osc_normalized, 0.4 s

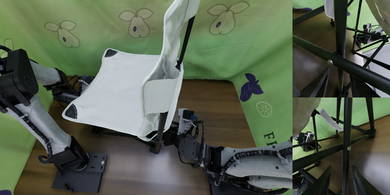R 165 -28 93, 76 57 -32, 33 -75 -57, 47. L 233 253 84, -2 -94 -35, -68 -25 69, 47. Camera -27 8 620, 50 8 -86, 8 -100 -4

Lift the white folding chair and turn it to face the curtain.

[0.007, -0.015, 0.028, 0.026, 0.101, 0.221, -0.03, -0.006, 0.083, 0.024, 0.002, -0.050, 0.046, -0.02]
